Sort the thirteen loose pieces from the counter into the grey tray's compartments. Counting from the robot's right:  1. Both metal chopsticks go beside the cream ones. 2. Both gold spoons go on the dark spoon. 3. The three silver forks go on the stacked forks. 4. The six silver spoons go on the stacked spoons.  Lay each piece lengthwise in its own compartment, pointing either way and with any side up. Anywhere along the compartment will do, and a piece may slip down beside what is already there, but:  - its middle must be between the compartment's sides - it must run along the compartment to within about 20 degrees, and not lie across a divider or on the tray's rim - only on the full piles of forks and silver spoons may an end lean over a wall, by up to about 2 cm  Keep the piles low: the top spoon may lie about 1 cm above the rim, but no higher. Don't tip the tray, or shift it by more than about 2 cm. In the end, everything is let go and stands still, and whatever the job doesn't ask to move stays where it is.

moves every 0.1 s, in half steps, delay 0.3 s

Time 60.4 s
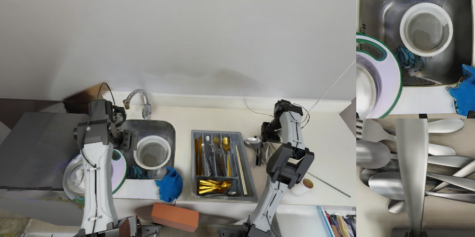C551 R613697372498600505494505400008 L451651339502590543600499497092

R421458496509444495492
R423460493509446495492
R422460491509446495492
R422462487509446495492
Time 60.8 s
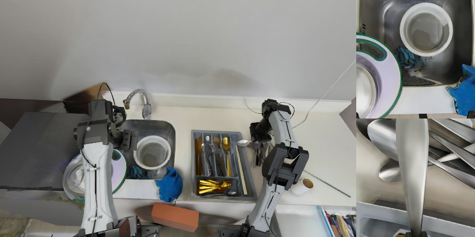C551 R600696372498600504523505403008 L451651339502590543600499497092

R422462485509444495492
R425462483509444495492
R425464481509444495492
R427464479507446495492
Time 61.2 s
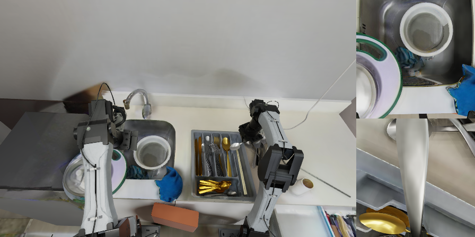C551 R588696370497600503545504411008 L451651339502590543600499497092

R429466477507446495492
R430466472507446495492
R432466468509446495492
R434466468510446497492
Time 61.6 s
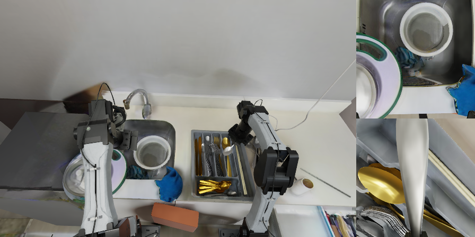C551 R573696366497600501571503430008 L451651339502590543600499497092

R435466466510446497492
R439468465509446495492
R439470463509444495492
R441472461510444497492
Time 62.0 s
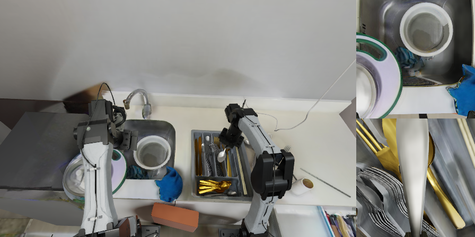C551 R561695360497600499588502452008 L451651339502590543600499497092

R443474459510446497492
R445492464510448497492
R448510470510452497492
R467506480508466497492
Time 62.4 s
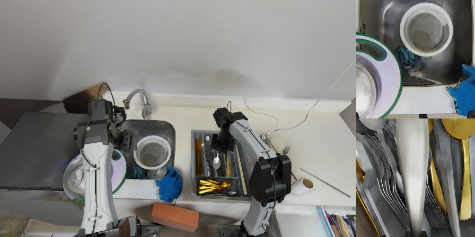C551 R550696352498600497598501479008 L451651339502590543600499497092

R487512494506482497492
R499514510508492497492
R501522512506496497492
R503514508503496496492
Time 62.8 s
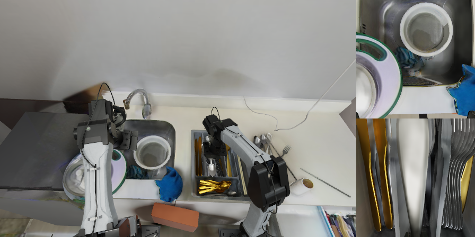C551 R543700348499600497600501498008 L451651339502590543600499497092

R503518508
R503520508
R503520508500498496492
R503518506
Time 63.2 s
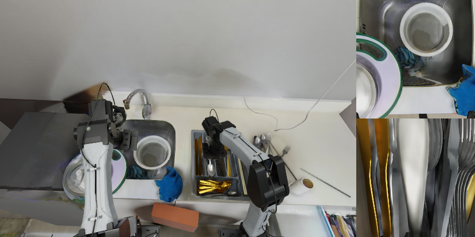C551 R542704349499600499600501500008 L451651339502590543600499497092

R503520508
R503524508
R503526508
R506518501
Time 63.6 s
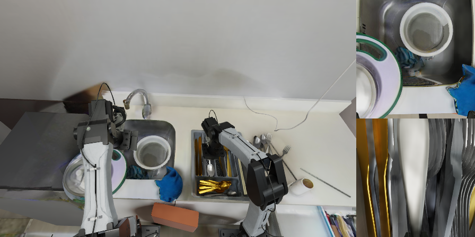C551 R542706350499600499600501501008 L451651339502590543600499497092

R505506505
R503502506
R503500506
R502498504
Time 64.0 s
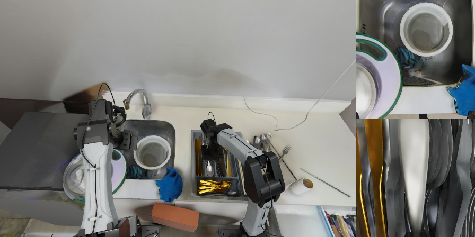C551 R542710350499600498600501501008 L451651339502590543600499497092

R502498504
R502498504
R502498504
R502498504
R502498504
R502498504
R502498504
R502498502
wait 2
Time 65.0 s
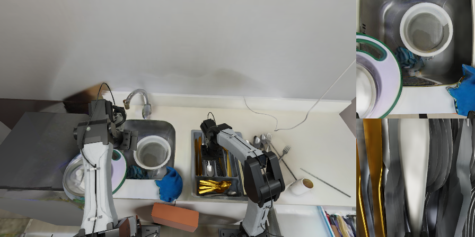C551 R542710351500600498600500501008 L451651339502590543600499497092

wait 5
R500498502502502500514
R500498502502502500508
hold
hold
hold
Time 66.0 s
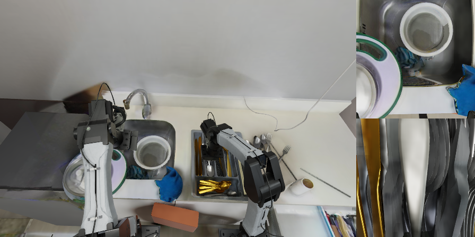C551 R543710351501600499600499501018 L451651339502590543600499497092

hold
hold
R497476506506500503500
R494456515513500506500
R494438517519500508500
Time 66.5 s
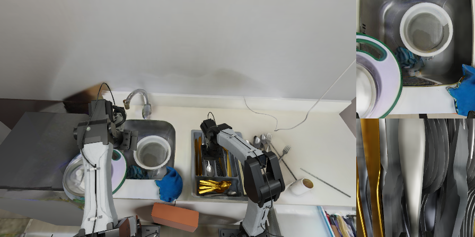C551 R543710351501600499600499501016 L451651339502590543600499497092

R492424517523500509500
R498414514513500504500
R505412511500502500500
R528430533500508498500
R549458554504514500500
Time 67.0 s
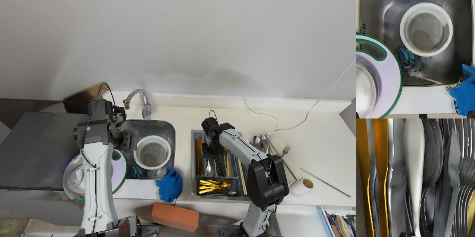C551 R542703352499600504600501501016 L451651339502590543600499497092

R568486558501518496500
R547496537500510496500
R547492537504508498500
R555488540506508499500
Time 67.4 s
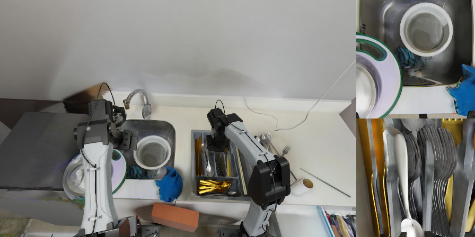C551 R550695357500600504600500492016 L451651339502590543600499497092

R570490546508512499500
R557492535504508498500
R554494534504506498500
R561492537506508497500
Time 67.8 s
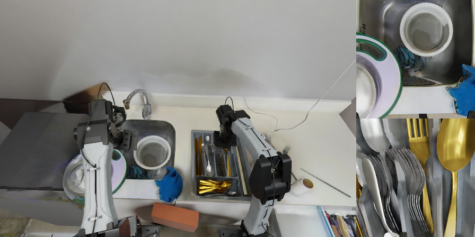C551 R560695362502600505599499483016 L451651339502590543600499497092

R575492537508510497500
R560492531506508497500
R560492531508508497500
R566492532508508497500
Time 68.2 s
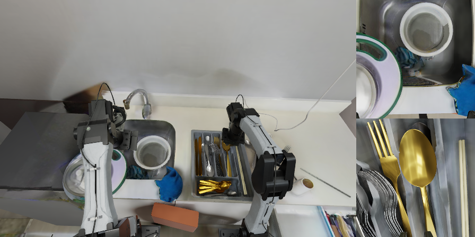C551 R571695366503600506597498475016 L451651339502590543600499497092

R579490533508510497500
R564492528508508497500
R563492524508508497500
R567492522508508497500
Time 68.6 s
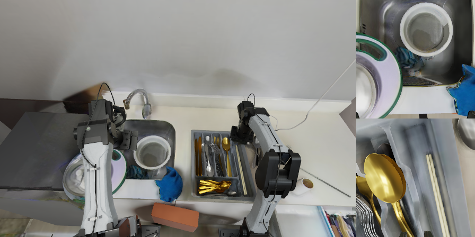C551 R582695369505600507594498467016 L451651339502590543600499497092

R580492524508510497500
R565492520506508497500
R565492518508508497500
R570492516508508497500
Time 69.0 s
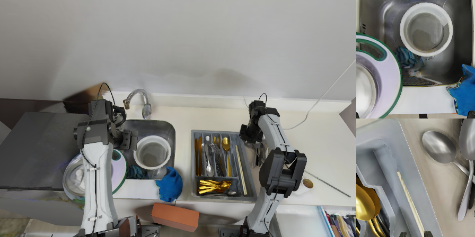C551 R594695370507599509591498459016 L451651339502590543600499497092

R580492514508510497500
R566492512508508497500
R566492510508508497500
R571492507508508497500
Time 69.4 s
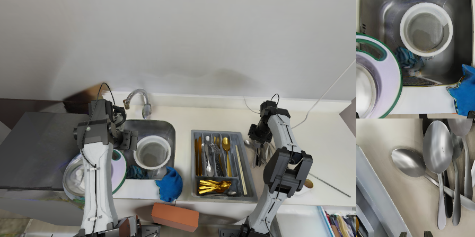C551 R606695370509599510587498451016 L451651339502590543600499497092

R581492506508510497500
R567494506506508497500
R565494504508506497500
R569492502508508497500
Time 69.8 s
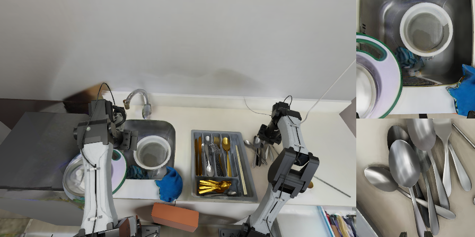C551 R618695369511599512583498444016 L451651339502590543600499497092

R580492496508510497500
R566494498508508497500
R560506495506508499500
R559518491504508500500
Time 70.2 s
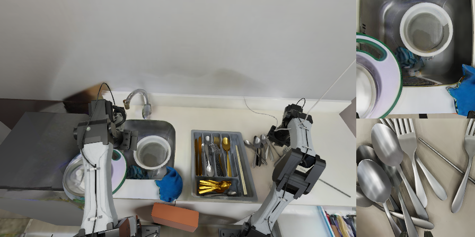C551 R630694367513598513578498437016 L451651339502590543600499497092

R563530486502508502500
R552530483500508504500
R533540492
R518546502500500504500
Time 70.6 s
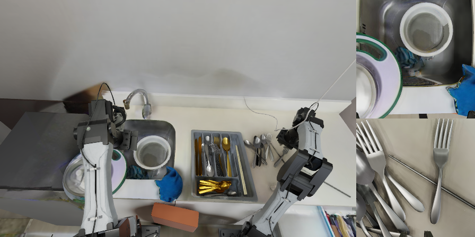C551 R641696364516598515573498431016 L451651339502590543600499497092

R506552503500498504500
R502552498
R502542498497498504500
R502532500
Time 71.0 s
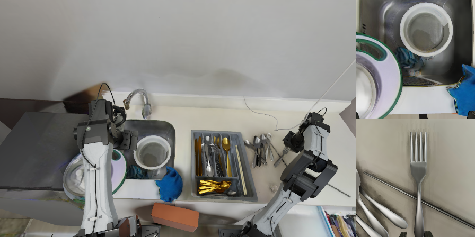C551 R647700363518597515569498428016 L451651339502590543600499497092

R502530500
R502530500
R502532498499498506500
R502532498499498506500
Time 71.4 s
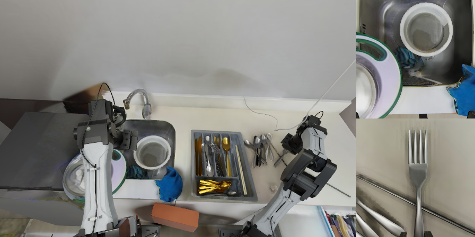C551 R648704363518597515569498428016 L451651339502590543600499497092

R500530498497498506500
R500528500497496504500
R498522502499496504500
R498518502
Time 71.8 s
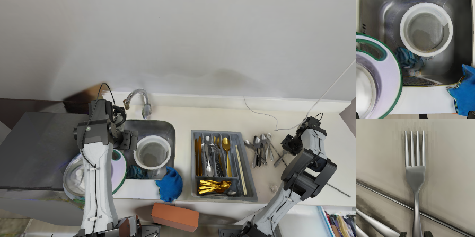C551 R649707363518597515568498427016 L451651339502590543600499497092

R496516500499496504500
R496516500499496504500
R496516500499496504500
R496516500499496504500
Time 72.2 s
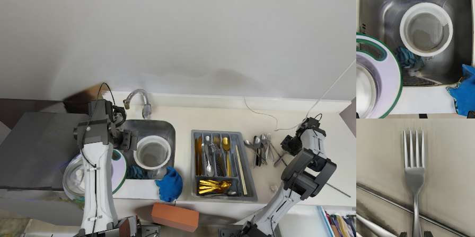C551 R649708363518597515569498427016 L451651339502590543600499497092

R496514500499496504500
R496514500499496504500
R496514500
R496512500
R498512500
R498512500
R498512500
R496512500
R496512500
R496510500
R496510502
R496510502
R496510502
R496510502
R498510502
R496510502
R496510502
R496508502
R498508502
R503516506499496504512
R509524509499496504512
R509536509500496504506
R507530511
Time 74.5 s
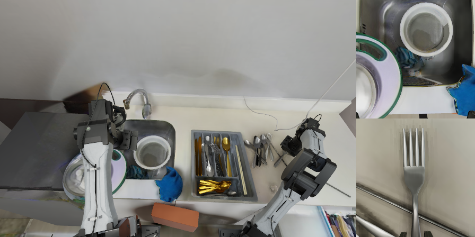C551 R649709363518597514569498427019 L451651339502590543600499497092

R503524510
R494530503
R494530501499496504500
R492532499499496504500
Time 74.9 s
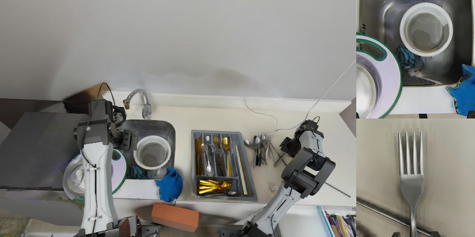C551 R651713364518597514569498428028 L451651339502590543600499497092

R492530501499496504500
R492528499499496504500
R494524501
R494522501499496504500
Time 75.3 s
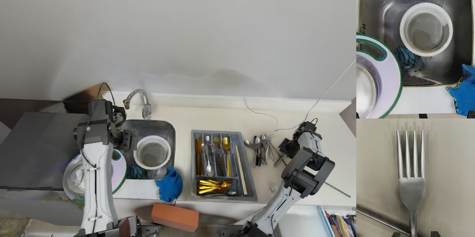C551 R651716363518597514569498428028 L451651339502590543600499497092

R494518501
R494514501
R494512503
R494512503
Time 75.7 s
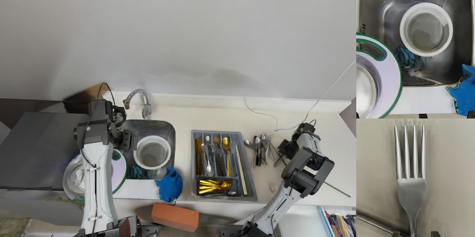C551 R650718363518597514569498428028 L451651339502590543600499497092

R494512503
R494510503
R496510502
R496510502
R496508502
R496504502
R496504502
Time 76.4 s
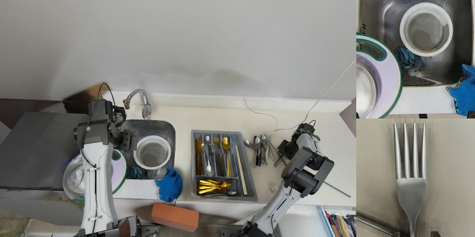C551 R650719363517598514569498428028 L451651339502590543600499497092

R496504502
R496504502
R496504502
R496504502
R496504502
R498504502
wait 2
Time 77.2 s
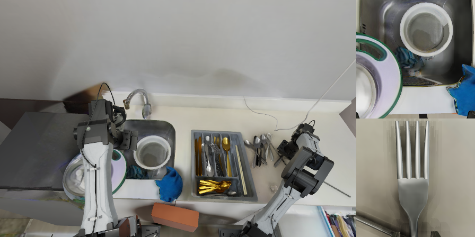C551 R650720363516598514570498429028 L451651339502590543600499497092

hold
hold
R500500500500500500472
R500500500500500500472
R502500500500500500485
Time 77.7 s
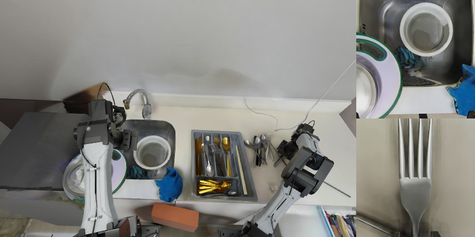C551 R650720363516598514570499429028 L451651339502590543600499497092

R502500500500500500485
R502500500500500500485
hold
hold
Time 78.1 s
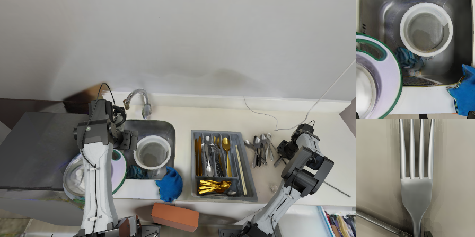C551 R649720364515598514570499429016 L451651339502590543600499497092

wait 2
R504480503504500498490
R505462505507500493490
R507444507511502491490
R509428509513502488490
R493410489507500493490
R478396468502498498490
R471382475505492495490
R473380493511488491490
R470384504513484490490
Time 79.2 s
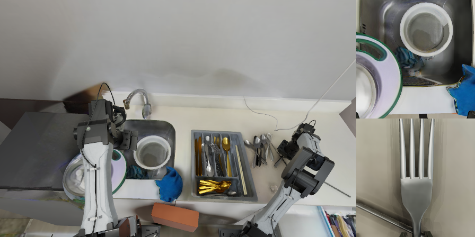C551 R647716360513598512571499429016 L451651339502590543600499497092

R466386506513482490490
R446404519511478491490
R425416529511476493490
R411430533509474495490
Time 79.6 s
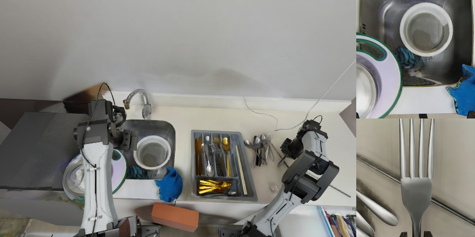C551 R643705357513598512574499433016 L451651339502590543600499497092

R430444523507482495490
R430456519508482497490
R424464517506482497490
R408466521506480497490
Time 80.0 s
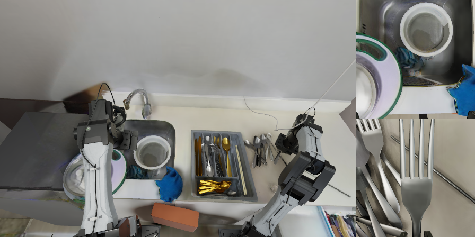C551 R632698362512598515582499443016 L451651339502590543600499497092

R426464517506484497490
R427464513508484497490
R425464509508486497490
R409464513508482497490
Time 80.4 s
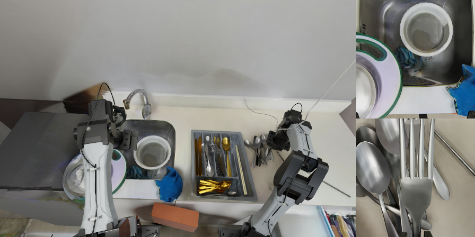C551 R620698366510598516588499453016 L451651339502590543600499497092

R427462513508486497490
R428464507508488497490
R426466501508488497490
R409466501508484497490
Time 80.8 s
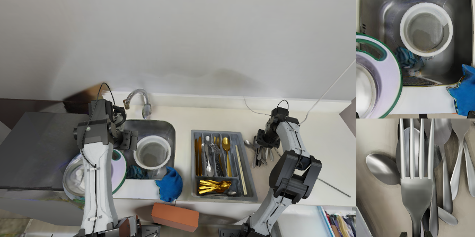C551 R608698368508598516593499463016 L451651339502590543600499497092

R430464503510488497490
R431464498510490497490
R429466495510490497490
R413466495508484499490
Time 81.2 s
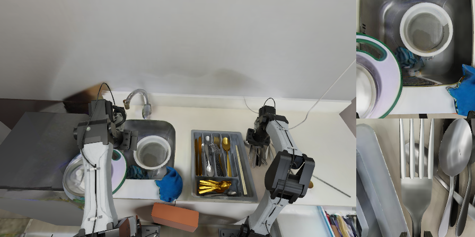C551 R595698369506599516596499472016 L451651339502590543600499497092

R431466496510488499490
R435468492508490499490
R428468487508488499490
R411468483508484499490
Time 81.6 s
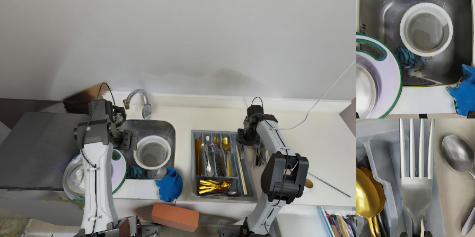C551 R583698369504599516598499482016 L451651339502590543600499497092

R432468484510488499490
R438480485510490499490
R436492486510492499490
R421502483508488499490
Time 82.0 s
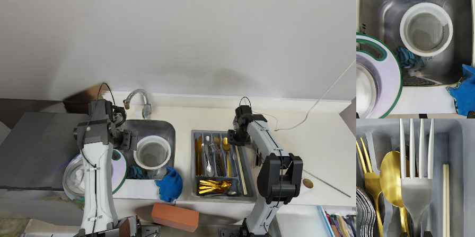C551 R571698367502599516600500492016 L451651339502590543600499497092

R442494485506492499490
R471502493506498499490
R492514503506504499490
R494526503
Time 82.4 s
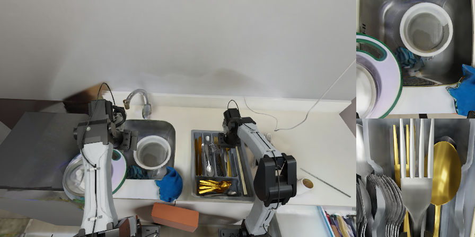C551 R560702366500599516600500500016 L451651339502590543600499497092

R496520499
R495524495
R494522497498502498490
R494522497
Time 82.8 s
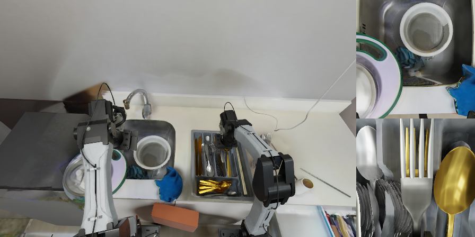C551 R559705367499598519600501500016 L451651339502590543600499497092

R494516497
R496512497
R496510497
R496514497
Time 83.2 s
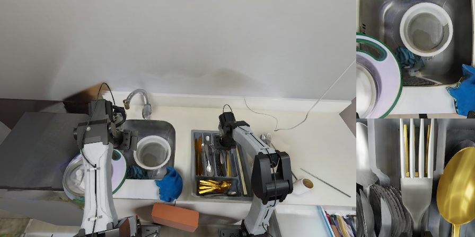C551 R559709368500598517600500500016 L451651339502590543600499497092

R496514497
R495512495
R495510495
R495506495
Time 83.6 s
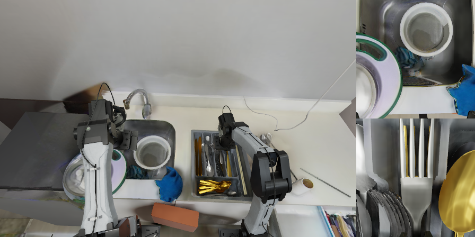C551 R559711368500598518600501500016 L451651339502590543600499497092

R495502495
R495500495
R495500495
R495498495
